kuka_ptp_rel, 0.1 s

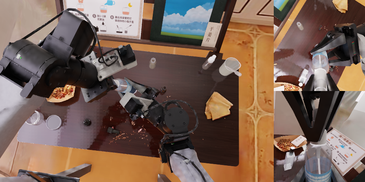R joints 21 89 28 59 -35 -26, 335 5 179, 56 83 -3, 77 -50 40, 37. L joints -22 98 104 -76 21 32, 323 32 239, 15 -44 -88, -86 -50 10, 21. Camera 179 -53 760, 24 3 -97, 14 -99 0

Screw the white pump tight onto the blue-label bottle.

R: PTP_REL {A1 -0.01, A2 0.02, A3 0.00, A4 0.03, A5 0.02, A6 -0.07}
R: GRIP(34.6)
L: PTP_REL {A1 0.17, A2 0.10, A3 0.08, A4 -0.14, A5 0.29, A6 0.06}
L: GRIP(14.7)
